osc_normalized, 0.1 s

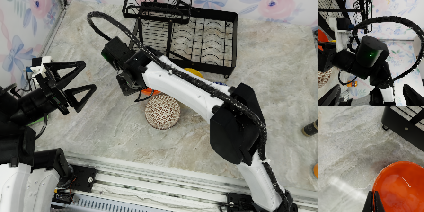R 318 133 95, 38 19 -91, 54 -84 5, 3. L 205 212 281, 71 -70 -2, 1 -2 100, 93. Camera -39 -8 718, 42 7 -91, 16 -99 0

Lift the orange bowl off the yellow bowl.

[-0.010, 0.005, -0.057, -0.002, -0.021, 0.002, 1.00, 0.000, 0.000, 0.000, 0.000, 0.000, 0.000, -1.00]
